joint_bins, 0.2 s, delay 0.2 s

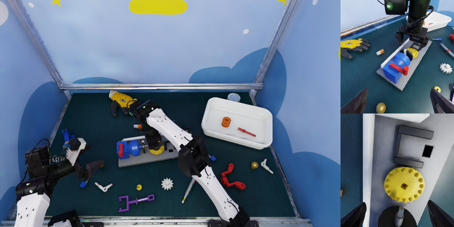R joints 43 147 147 -89 5 113, 367 17 80, 7 -5 -100, -94 -33 -5, 86. L joints 17 42 32 -31 56 36, 234 235 195, 65 -66 -38, -71 -70 0, 89. Camera -125 -58 883, 64 -1 -77, -1 -100 0

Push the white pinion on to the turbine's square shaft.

129 117 117 129 122 104 230 128 128 128 128 128 128 236
